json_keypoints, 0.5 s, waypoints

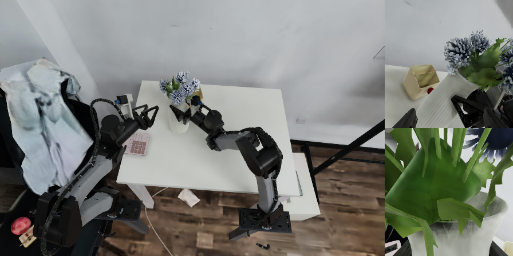R 407 84 225, 53 82 20, 84 -54 -2, 69. L 337 181 268, 84 -54 -3, -44 -72 54, 72. Camera -161 -5 965, 52 2 -86, 7 -100 2
{"right": {"points": [343.6, -14.8, 201.5, 370.0, 108.0, 226.0, 444.9, 59.9, 224.6]}, "left": {"points": [236.3, 245.9, 272.2, 316.8, 148.1, 293.1, 357.2, 213.6, 243.4]}}

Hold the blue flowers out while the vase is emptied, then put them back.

{"right": {"points": [340.1, -14.2, 177.1, 380.3, 95.1, 214.9, 421.2, 69.0, 215.8]}, "left": {"points": [237.3, 245.0, 273.4, 316.5, 146.0, 295.0, 358.3, 211.8, 245.2]}}
